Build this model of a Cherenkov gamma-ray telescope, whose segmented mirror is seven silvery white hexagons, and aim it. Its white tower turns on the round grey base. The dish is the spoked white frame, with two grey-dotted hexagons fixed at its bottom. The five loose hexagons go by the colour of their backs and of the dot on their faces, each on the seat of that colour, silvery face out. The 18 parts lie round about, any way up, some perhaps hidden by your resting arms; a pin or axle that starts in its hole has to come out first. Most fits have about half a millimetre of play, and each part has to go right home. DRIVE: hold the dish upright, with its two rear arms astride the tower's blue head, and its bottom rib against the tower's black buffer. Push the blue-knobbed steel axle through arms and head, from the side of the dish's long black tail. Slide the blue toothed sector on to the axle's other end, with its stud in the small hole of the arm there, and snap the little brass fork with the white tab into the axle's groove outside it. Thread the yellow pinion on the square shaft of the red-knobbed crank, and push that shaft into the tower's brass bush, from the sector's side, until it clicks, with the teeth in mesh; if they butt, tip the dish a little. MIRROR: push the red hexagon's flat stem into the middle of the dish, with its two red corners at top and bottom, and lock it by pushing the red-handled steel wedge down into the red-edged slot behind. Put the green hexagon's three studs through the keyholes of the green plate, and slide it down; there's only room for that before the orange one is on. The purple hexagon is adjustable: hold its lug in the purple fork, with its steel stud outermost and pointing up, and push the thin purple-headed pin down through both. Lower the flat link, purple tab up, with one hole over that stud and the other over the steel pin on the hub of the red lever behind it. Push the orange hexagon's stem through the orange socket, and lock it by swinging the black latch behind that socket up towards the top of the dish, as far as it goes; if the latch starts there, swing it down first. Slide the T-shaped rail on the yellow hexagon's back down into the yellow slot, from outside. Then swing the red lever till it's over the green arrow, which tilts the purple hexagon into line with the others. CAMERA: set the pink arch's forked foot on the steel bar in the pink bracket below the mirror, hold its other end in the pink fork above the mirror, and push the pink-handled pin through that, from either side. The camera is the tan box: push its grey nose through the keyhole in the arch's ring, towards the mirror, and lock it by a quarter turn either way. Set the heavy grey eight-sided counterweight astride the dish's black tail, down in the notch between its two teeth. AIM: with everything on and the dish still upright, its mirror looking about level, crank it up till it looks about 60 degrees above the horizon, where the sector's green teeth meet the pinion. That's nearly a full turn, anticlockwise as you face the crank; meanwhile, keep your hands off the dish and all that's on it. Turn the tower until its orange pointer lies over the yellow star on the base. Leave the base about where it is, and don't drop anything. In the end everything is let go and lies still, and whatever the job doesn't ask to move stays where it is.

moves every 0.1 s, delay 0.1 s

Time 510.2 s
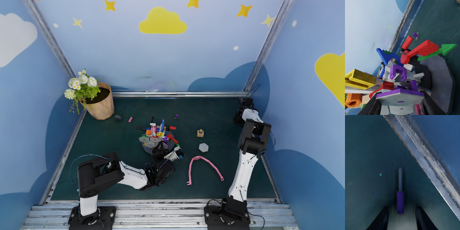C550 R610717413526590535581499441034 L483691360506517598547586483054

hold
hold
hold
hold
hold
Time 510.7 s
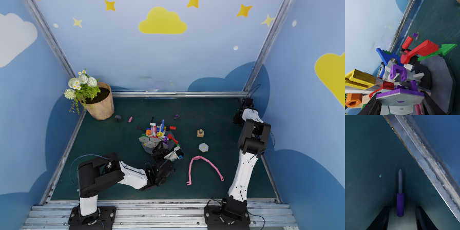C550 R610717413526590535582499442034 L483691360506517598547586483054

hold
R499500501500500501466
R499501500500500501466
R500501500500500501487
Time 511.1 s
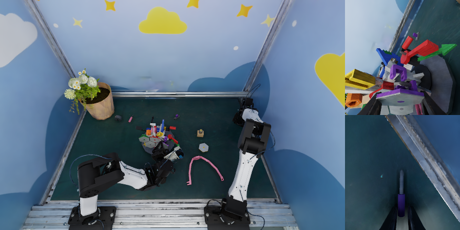C550 R610717413525590535582499443008 L483691360506517598547586483054

R500501499500500500493
R500501498500501500493
R500501499500500500493
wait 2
R499498498
R499496497499500500493
R499486497
R499476498
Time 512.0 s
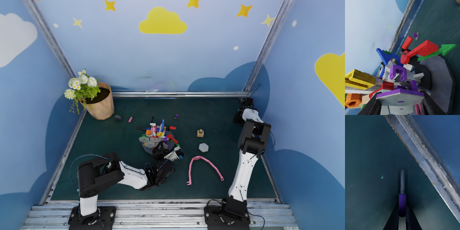C550 R610717413525590535582500443008 L483691360506517598547586482054

R499476499
R500478500
R500483500
R499484500
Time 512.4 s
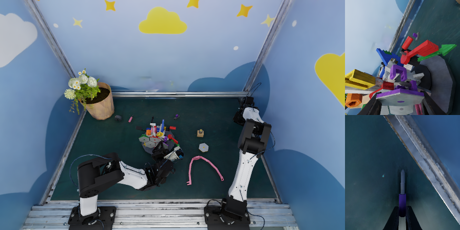C550 R610715413524591534582499443008 L483691360506517598547586482054

R500484501
R500483502
R500484502
R501485502
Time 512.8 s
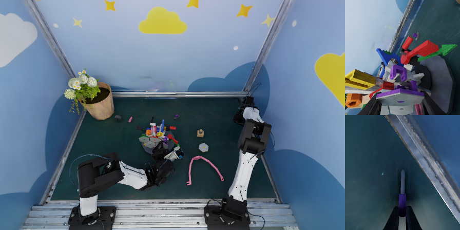C550 R609715412524591533582499443008 L483691360506517598547586483054

R501487502
R501491502
R500496501
hold
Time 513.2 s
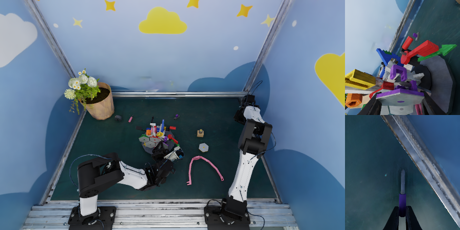C550 R610711413525590535582500443008 L483691360506517598547586483054

R500502500
R500502500
R500502500
R500502500
R500502500
R500502500
R500502500
hold
R500502500
R489498497502502505493
R478495494504503510493
R459489487505505518493
R445481483507506524493
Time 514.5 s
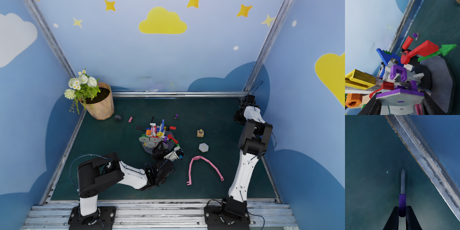C550 R606711410520592535580505441008 L483691360506517598547586483054

R431474480507508529493
R421472477505508533493
R418474474501509535493
R418477469497509536493
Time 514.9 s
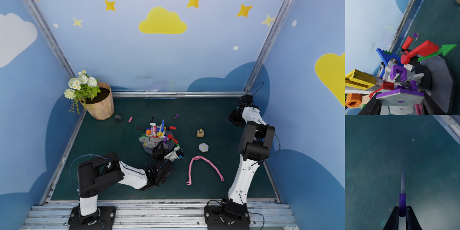C550 R589702405501591541573527438008 L483691360506517598547586483054

R419480465492510537493
R419480463489509537493
R419479463486509536493
R420478462483509536493
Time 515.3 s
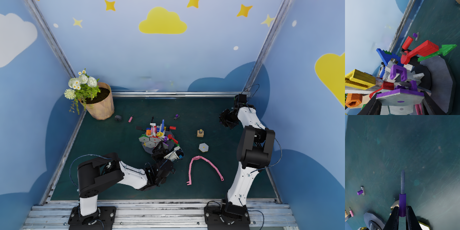C550 R566693398474588540556547432008 L483691360506517598547586483054

R420478461480508535493
R421477460477508534493
R422477459474508532493
R423476459472507531493
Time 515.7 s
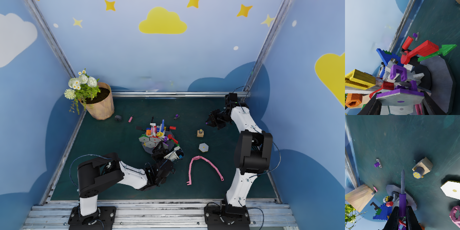C550 R542684390450581531536552422008 L483691360506517598547586483054

R424476459469506530493
R425474460467506529493
R426472462466504526493
R427468465466503524493
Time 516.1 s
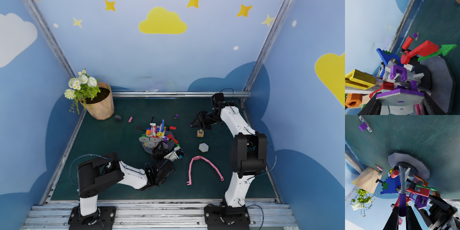C550 R516676378428569511519535408008 L483691360506517598547586483054

R434469469469502521493
R441475471469501518493
R453484475472500514493
R461488480476500511493
